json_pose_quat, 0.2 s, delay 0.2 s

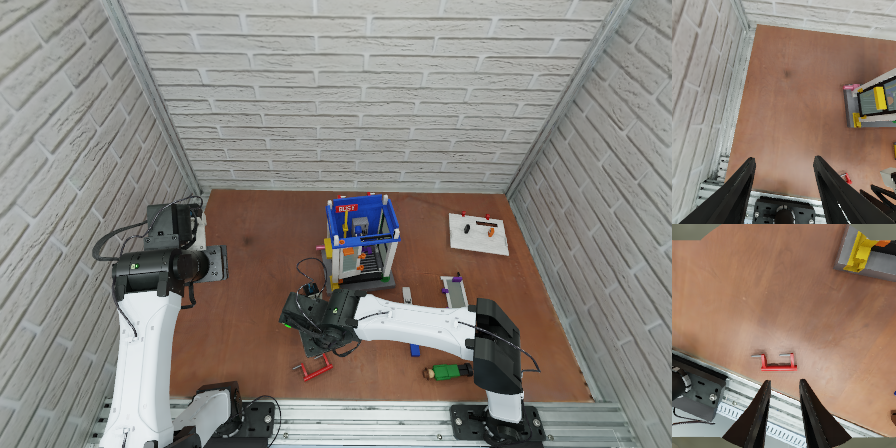R 150 101 117, 19 17 -97, 36 -93 -9, 29. L 248 338 293, 55 8 -83, 14 -99 0, 59. Camera -121 68 897, 62 0 -78, 1 -100 1
{"right": {"position": [0.150, 0.101, 0.117], "rotation": [0.065, -0.976, -0.179, -0.108], "gripper": 0.029}, "left": {"position": [0.248, 0.338, 0.293], "rotation": [0.019, -0.954, -0.066, -0.291], "gripper": 0.059}}

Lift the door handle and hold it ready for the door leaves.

{"right": {"position": [0.113, 0.132, 0.093], "rotation": [0.031, -0.971, -0.211, -0.105], "gripper": 0.028}, "left": {"gripper": 0.058}}
